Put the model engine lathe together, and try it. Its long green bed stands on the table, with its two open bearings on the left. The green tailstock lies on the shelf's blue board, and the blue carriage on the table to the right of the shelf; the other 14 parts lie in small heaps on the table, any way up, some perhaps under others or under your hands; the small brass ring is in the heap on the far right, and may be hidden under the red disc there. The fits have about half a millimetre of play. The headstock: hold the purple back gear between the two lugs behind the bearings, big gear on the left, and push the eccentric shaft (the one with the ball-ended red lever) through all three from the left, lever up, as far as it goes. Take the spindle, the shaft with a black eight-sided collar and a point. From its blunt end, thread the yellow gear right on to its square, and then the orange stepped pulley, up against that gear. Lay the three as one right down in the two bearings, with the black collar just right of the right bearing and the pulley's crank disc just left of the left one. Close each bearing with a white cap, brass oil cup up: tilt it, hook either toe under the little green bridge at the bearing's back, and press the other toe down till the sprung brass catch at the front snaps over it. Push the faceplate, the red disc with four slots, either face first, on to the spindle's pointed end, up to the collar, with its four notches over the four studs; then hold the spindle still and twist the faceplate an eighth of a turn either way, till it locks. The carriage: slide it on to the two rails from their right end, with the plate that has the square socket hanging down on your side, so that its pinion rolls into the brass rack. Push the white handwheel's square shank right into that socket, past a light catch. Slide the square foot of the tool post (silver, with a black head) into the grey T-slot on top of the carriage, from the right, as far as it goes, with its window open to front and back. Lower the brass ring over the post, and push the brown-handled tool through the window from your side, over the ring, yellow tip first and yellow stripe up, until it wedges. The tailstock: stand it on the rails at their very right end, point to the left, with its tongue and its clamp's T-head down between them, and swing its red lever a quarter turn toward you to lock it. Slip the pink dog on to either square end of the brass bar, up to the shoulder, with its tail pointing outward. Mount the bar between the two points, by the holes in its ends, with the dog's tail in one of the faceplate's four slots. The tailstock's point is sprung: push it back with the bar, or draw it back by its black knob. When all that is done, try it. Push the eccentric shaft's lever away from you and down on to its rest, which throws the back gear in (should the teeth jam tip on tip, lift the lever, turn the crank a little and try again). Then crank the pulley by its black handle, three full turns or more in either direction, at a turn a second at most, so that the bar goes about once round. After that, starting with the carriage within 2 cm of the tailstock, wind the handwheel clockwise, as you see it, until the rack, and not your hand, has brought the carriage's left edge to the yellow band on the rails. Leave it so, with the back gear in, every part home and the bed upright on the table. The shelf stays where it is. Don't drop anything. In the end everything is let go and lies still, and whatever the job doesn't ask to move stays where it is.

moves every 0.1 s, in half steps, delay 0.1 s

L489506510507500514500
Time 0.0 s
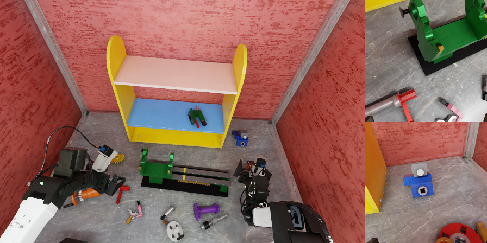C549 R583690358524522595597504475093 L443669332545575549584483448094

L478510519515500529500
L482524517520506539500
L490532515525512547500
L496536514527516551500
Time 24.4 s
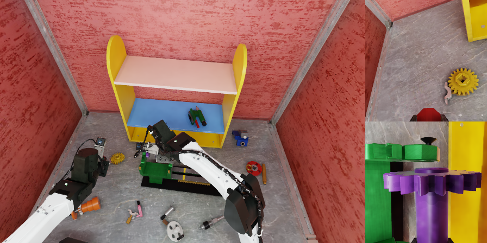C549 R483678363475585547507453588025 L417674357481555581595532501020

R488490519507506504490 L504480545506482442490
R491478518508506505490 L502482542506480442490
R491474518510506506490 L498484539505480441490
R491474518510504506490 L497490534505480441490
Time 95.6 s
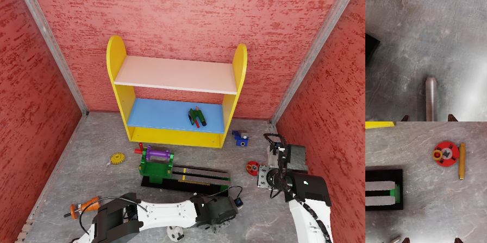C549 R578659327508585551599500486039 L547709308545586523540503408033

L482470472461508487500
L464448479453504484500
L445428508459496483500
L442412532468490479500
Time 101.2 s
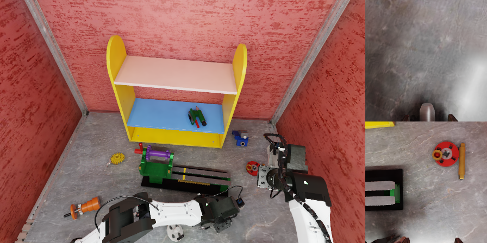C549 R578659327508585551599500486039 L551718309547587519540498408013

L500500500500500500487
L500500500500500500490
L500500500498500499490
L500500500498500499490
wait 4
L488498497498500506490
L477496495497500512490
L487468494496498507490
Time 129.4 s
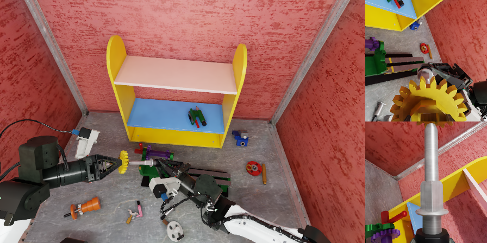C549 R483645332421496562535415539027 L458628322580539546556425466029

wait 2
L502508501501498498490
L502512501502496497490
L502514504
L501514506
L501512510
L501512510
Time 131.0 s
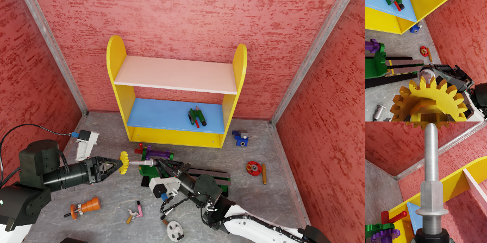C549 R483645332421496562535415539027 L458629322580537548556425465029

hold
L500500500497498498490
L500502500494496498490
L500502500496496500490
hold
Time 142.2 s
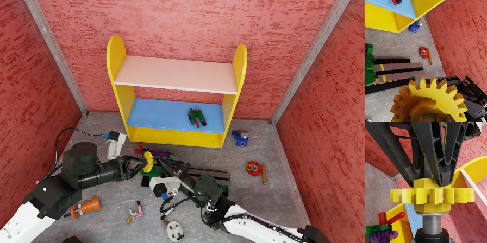C549 R483644332422494562537415538027 L474638328579538548556423468029

R502504504
R502504504
R502504501
R502504501
R502504501
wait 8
L503502499
L506502499
L506502499
L504502498
L504500498
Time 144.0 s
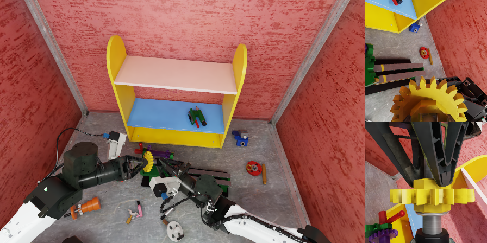C549 R484645332422495563537415538027 L474639328579538548556424468029

L504500498
L504502498
L504500498
L504500498
L504500498
L504500498
L504500498
L504500498
L504500498
L504500498
L504500498502500501520
L504500498502500501520
L504500498502500501518
R502490501 L497510498
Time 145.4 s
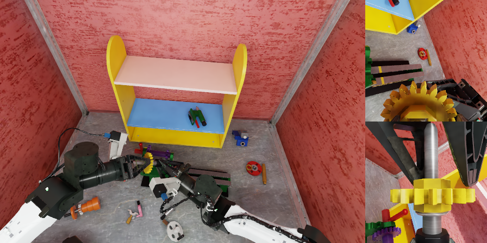C549 R483646332422497563535415540027 L475638328580537548555424467048

R502490501 L497508498
R502490501 L497508498
R502490501 L497508498
R502490501 L497508498
R502490501 L497508498
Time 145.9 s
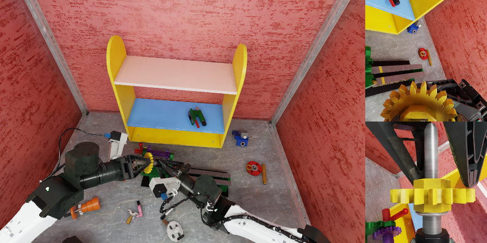C549 R483646332422497562535415540027 L475638328579537549556424467048

R500490500 L497508498
R502490501 L497508498
R502490501 L497506498
R502490501 L498506499
R502490501 L498506499
R502490501 L498506499
R502490501 L498506499
R502490501 L498506499
R502490501 L498506499
R502492501 L498506499
R502490501 L498506499
R501490503 L498506499
R501490503 L498506499
R502490501 L498504499
R502490501 L500504500
R503490502
R502490501
R502490501
R502490501
R502490501
R502490501
R502490501 L494510484493506503500
R502490501 L484518469488512507500
R502492501 L467506460488514507500
R502492504 L452488453490516505500
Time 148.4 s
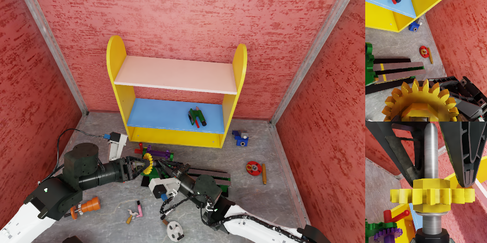C549 R483645331421495561535415540027 L474640326579540546557424468048

R506498509 L439464466492502497500
R507506512497506498490 L431436482498488492500
R510512514496508495490 L431460489490476489500
R509518515493508493490 L438484489483472486500
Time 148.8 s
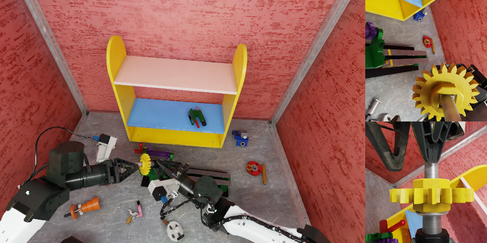C549 R482643330419492559537415538027 L464637323578543545557422475049

R507518514493508493490 L443516485473468487500
R509514513493506496490 L442538487463464488500
R508508510497506498490 L444554488457464489500
R504500505 L443556489455462488500
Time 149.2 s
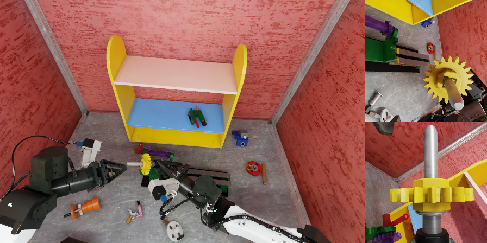C549 R483644332422495562537415539027 L455642320573546550556417496049

R498506496 L448546488461464487500
R495508492 L452538486465466485500
R494508491 L453534484468468484500
R495508492 L455534485468468484500
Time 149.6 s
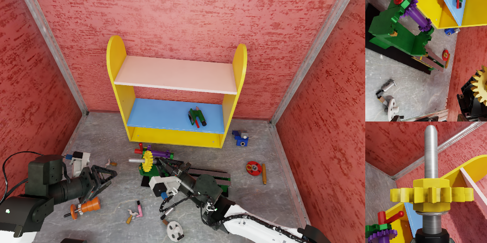C549 R483644333422494563537415538027 L446651319564556553551418525049

R495506492 L458536485468470484515
R498506496 L459536483468470484515
R498508496 L458536485468468484508
R498508496 L456536486468468484500
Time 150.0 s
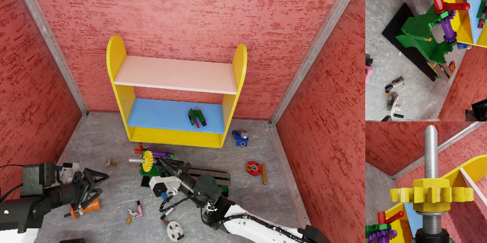C549 R483644333422494563537415538027 L437659317556563553540423549063

R498508496 L457538489468468484500
R498508499 L456540491468468484500
R498508499 L456540491469468485500
R500508500 L453540491470468488500
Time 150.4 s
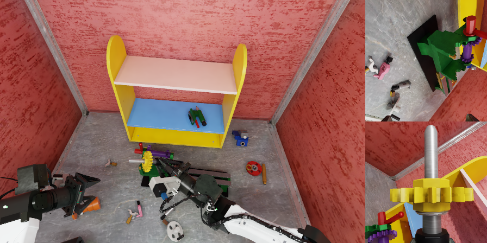C549 R483644332422494562537415538027 L429667316550570551524433570063

R500508500 L453540491470468488500
R500508500 L450542492469466489500
R500508500 L447546490468466491500
R500506500 L445548489467464493500
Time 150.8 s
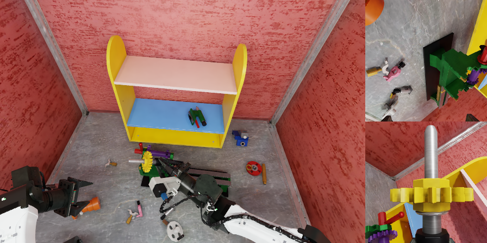C549 R483644332422494562536415538027 L421674315546576546507445584063

R500506500 L444548488465462492500
R500506500 L444548488465462492500
R502504501 L444548488463460491500
L447548487463460491500
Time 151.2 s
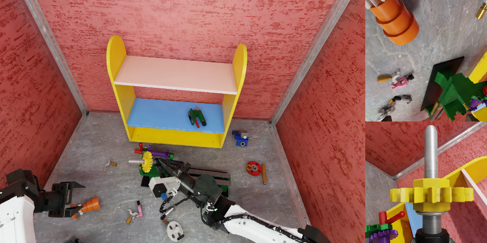C549 R483644332422495562536415538027 L413682313543582538489462592063

R500504500 L460534491474468495500
R500504500 L462528492478470498500
L466524494479472499500
L465526492477472495500
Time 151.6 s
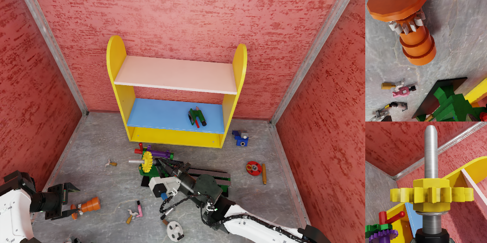C549 R483644332422495562536415538027 L407688312541585532477475594063

L469522492482476495500
L474518493484478495500
L480514494486480496500
L482514495487482494500
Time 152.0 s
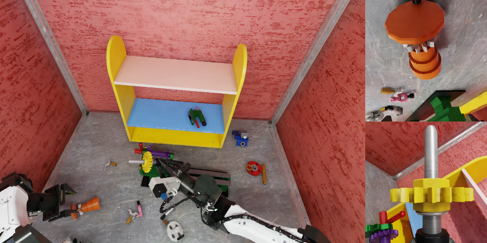C549 R483645332422495562536415538027 L404691311541587528469484594063

L483512494487482494500
L483512494488482492500
L484510495489484495500
L488506497492486497500
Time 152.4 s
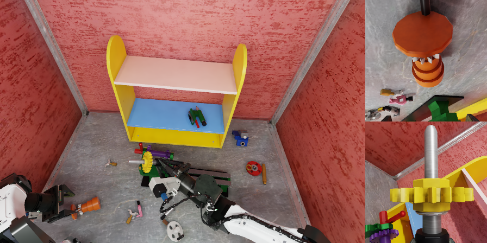C549 R483645332422495562536415538027 L402694311542587525465490593063

L492500497494490498500
L495498497497490498500
L495496497497490498500
L495496497497490498500
L495496497497490498500
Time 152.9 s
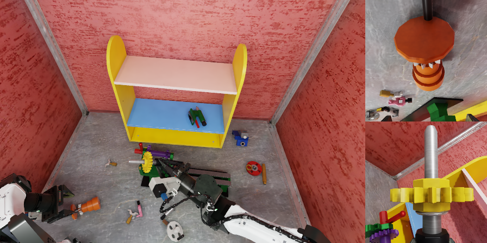C549 R483645332422495562536415538027 L401694311542587525463491593063

L497496498497492498500
L498496499
hold
hold
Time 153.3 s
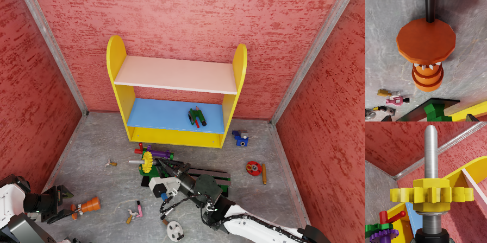C549 R483645332422495562536415538027 L401694310541587525460492591063

hold
hold
hold
hold
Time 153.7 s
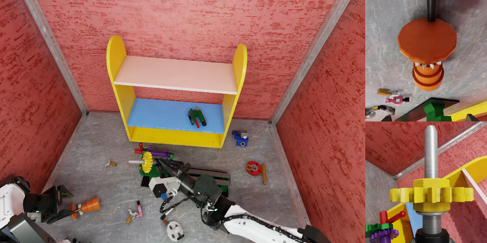C549 R483645332422495562536415538027 L401694310542587525460493591063

hold
hold
L482502524512498510500
L463504547524494518500
L473524554534494524500
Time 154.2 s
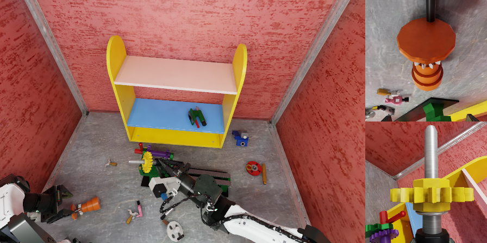C549 R483645332422495562536415538027 L399694312539588527459490591063

L493544552540494526500
L524562537538494522500
L535564530536496518500
L521542530531496515500
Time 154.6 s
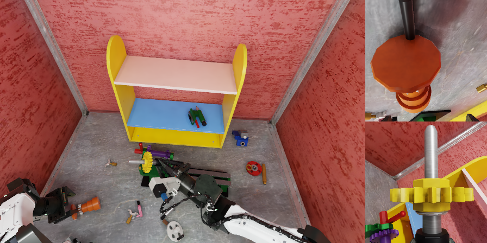C549 R483645332422495562536415538027 L403704314530587539458475587063

L516530527523500508500
L516522522515504503500
L518518516510506499500
L520518510508506498500
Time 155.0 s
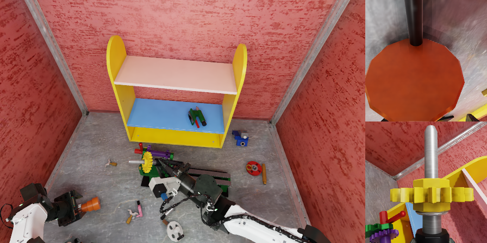C549 R483645332422495562536415538027 L405708315527586543459471586063

L518516509507506497500
L523520505505508496500
L526520505505508496500
L520516506505506496500
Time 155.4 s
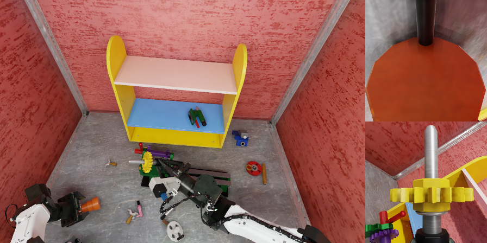C549 R483645332422495562536415538027 L407711314529586541460472587063

L515516510506506499500
L512516515507504500500
L514518516507504500500
L512518515507502500500
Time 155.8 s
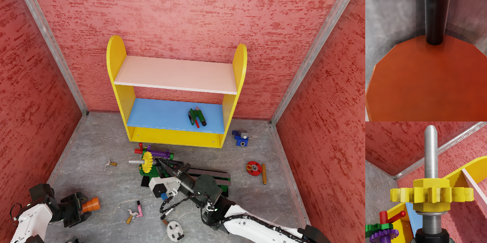C549 R483645332422495562536415538027 L409712314531586540461473588063

L509516515507502500500
L506514516509502501500
L504510512509502501500
L505508510508502503500
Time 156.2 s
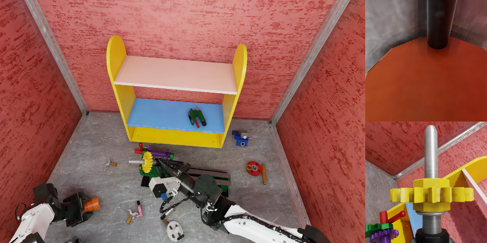C549 R483645332422495562536415538027 L410714315531586540461473588063

L506506509506502502500
L505506508506502502500
L503506507506502502500
L504504505506502502500
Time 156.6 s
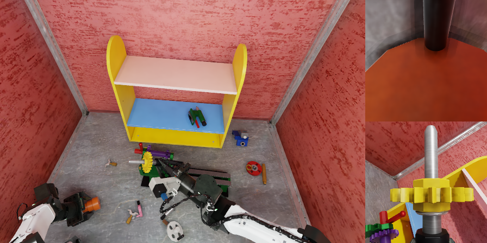C549 R483645332422495562536415538027 L410715316530586541461472588063

L503500507
L501498506
L501496503
L502498501
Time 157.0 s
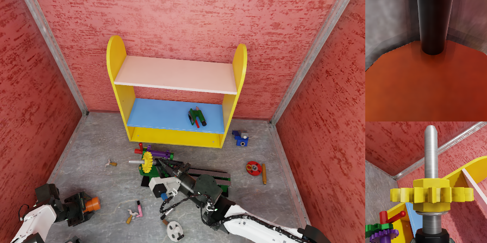C549 R483645332422495562536415538027 L410715316530585543462470587063

hold
hold
L501500498499502497460
L501500498498502499460
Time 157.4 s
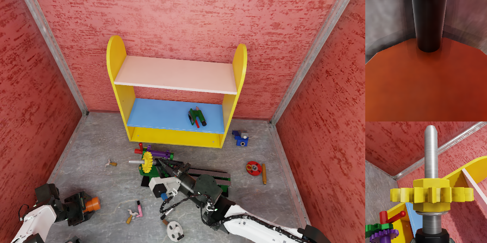C549 R483645332422495562536415538027 L410715317530585543462469587044

L501500498498500499460
L501502498498502499460
L499500497498500499460
L501500498498500499460
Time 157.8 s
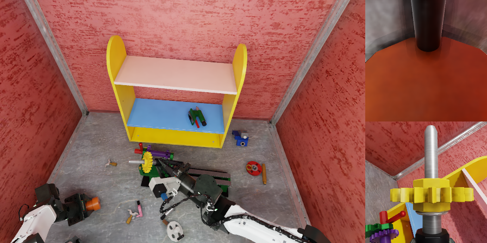C549 R483645332422495562536415538027 L410715317531585543462469587043

hold
hold
hold
hold
hold
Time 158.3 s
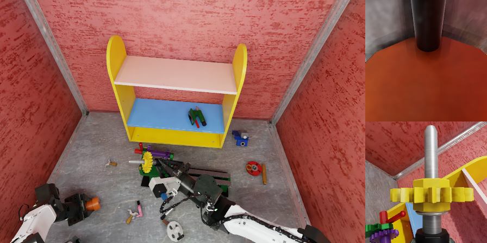C549 R483645332422495562536415538027 L410715317531585543462470587043

hold
R489506484497486498490 L512494481492500495490
R477512469496474495490 L522488466483500489490
R478508464497464493490 L512462481492502495490
R483500468499458494490 L494438506506502506490
R498482484502458497490 L480430539525510521490
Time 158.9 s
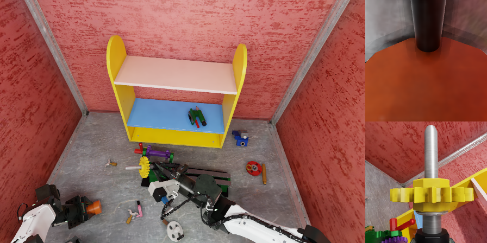C549 R480647328414498551528415544027 L413712313535586537461478589043

R508462495504458498490 L476438556535518530490
R514444519508472503490 L488458552535524530490
R518432538511486505490 L495468549536528533490
R514446537508494505490 L491470547535524530490
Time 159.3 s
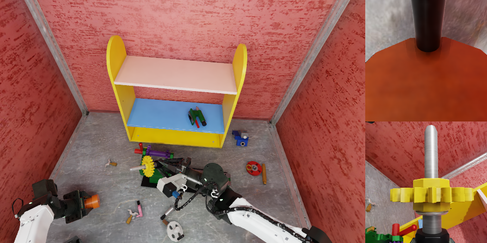C549 R484642332408497540523414546027 L413706318531584544472464589043

R507466523503496502490 L490466553541526533490
R497480508 L489462557542526534490
R494482501 L492454564547530537490
R496482502 L492444568552530541490
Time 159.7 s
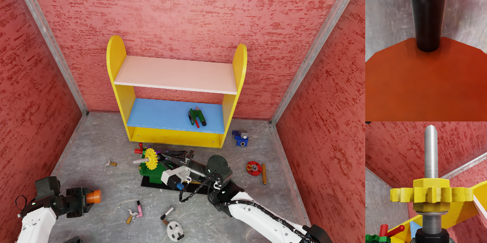C549 R485640334408496539523414545027 L414702323529580552488449585043

R497482505 L491432573556528543490
R498482506 L490422575558526542490
R498484506 L492412576561524542490
R500492504 L492402576565524544490
